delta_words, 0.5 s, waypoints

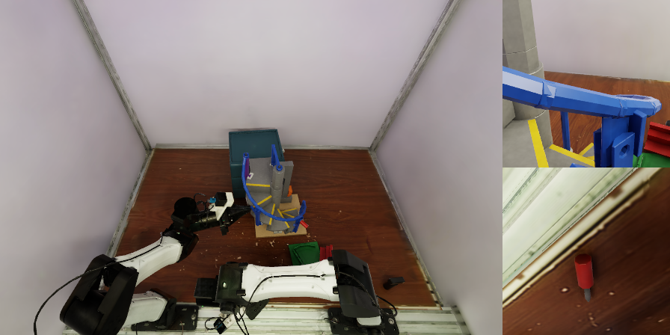R 6 780 159, 19 97 18, -68 0 74, 38. L -14 650 372, 97 0 25, 25 2 -97, 0. Camera 874, 0 77 64, 100 0 0

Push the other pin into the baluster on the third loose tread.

R left 3 down 37 away 6 ccw 5 tipleft 2 close 1 L right 0
